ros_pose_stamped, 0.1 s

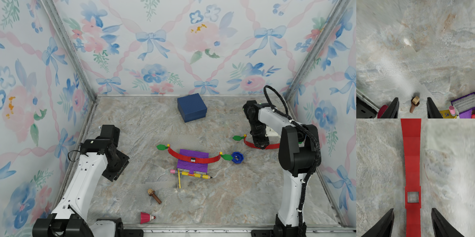R 402 -326 39, -1 -42 -91, -100 5 -1, 51. L 218 300 124, 16 -1 -99, 85 -51 14, 37. Camera -119 70 881, 62 0 -78, 0 -100 0
right_pose: {position: {x: 0.4022, y: -0.3264, z: 0.0386}, orientation: {x: 0.671, y: -0.710, z: 0.151, w: 0.151}}
right_gripper: {position: 0.0510}
left_pose: {position: {x: 0.2179, y: 0.2998, z: 0.1239}, orientation: {x: 0.867, y: 0.491, z: 0.070, w: 0.043}}
left_gripper: {position: 0.0373}

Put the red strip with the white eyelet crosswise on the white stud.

right_pose: {position: {x: 0.4013, y: -0.3332, z: 0.0219}, orientation: {x: 0.672, y: -0.709, z: 0.148, w: 0.154}}
right_gripper: {position: 0.0518}
left_pose: {position: {x: 0.2178, y: 0.2998, z: 0.1239}, orientation: {x: 0.867, y: 0.491, z: 0.071, w: 0.044}}
left_gripper: {position: 0.0379}
